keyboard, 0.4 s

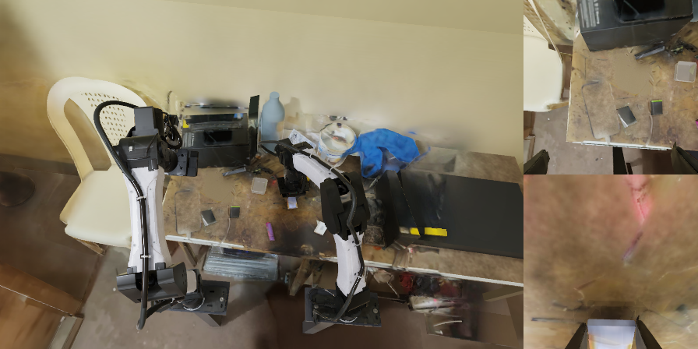R 126 947 497, 4 100 -7, 99 -3 14, 34. L -214 667 446, 3 88 48, 100 -1 -5, 92. Camera 970, 2 85 53, 100 -2 0

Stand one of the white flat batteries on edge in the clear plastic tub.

R> a28 r25 s2 i16 e4 x4
